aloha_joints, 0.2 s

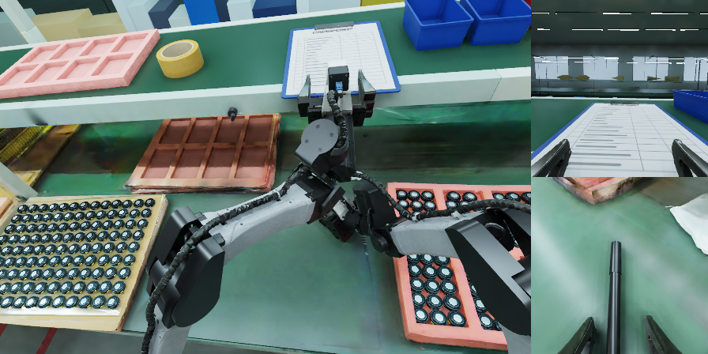R joints 28 124 66 19 -17 -13, 444 -11 16, 52 61 -60, 77 -64 0, 47. L joints -43 125 102 51 -41 18, 513 -16 390, 93 3 36, 3 -100 1, 92. Camera -1 5 708, 63 19 -75, 12 -98 -15
[-0.753, 2.183, 1.784, 0.889, -0.720, 0.322, 0.99, 0.497, 2.167, 1.156, 0.339, -0.296, -0.228, 0.51]

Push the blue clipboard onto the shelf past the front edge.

[-0.720, 2.240, 1.837, 0.830, -0.677, 0.289, 1.00, 0.495, 2.174, 1.150, 0.323, -0.313, -0.235, 0.50]
